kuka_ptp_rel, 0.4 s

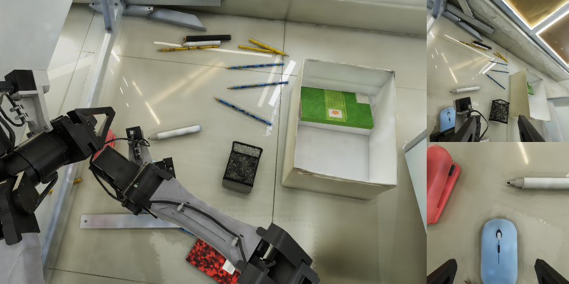R joints 60 140 125 -52 17 40, 323 237 68, 43 17 -89, 29 -96 -4, 87. L joints 26 72 81 -51 45 -13, 335 266 345, 78 -40 -48, -1 -78 63, 49. Camera 105 64 845, 37 2 -93, 6 -100 0

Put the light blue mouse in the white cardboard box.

R: PTP_REL {A1 0.03, A2 0.13, A3 -0.02, A4 0.06, A5 0.07, A6 -0.04}
R: GRIP(88.1)
L: GRIP(50.0)
